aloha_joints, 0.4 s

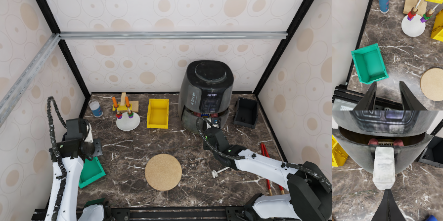R joints 36 78 37 -4 31 21, 333 -176 120, 79 -7 -61, -3 -100 7, 0. L joints 10 57 56 -61 -2 -2, 231 353 195, 46 12 -88, 24 -97 -1, 48. Camera -121 58 884, 63 -2 -78, -2 -100 1
[0.175, 0.986, 0.970, -1.059, -0.028, -0.040, 0.51, 0.627, 1.357, 0.650, -0.068, 0.536, 0.374, 0.00]

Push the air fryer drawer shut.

[0.175, 0.986, 0.970, -1.059, -0.028, -0.040, 0.51, 0.571, 1.424, 0.730, 0.005, 0.456, 0.336, 0.00]
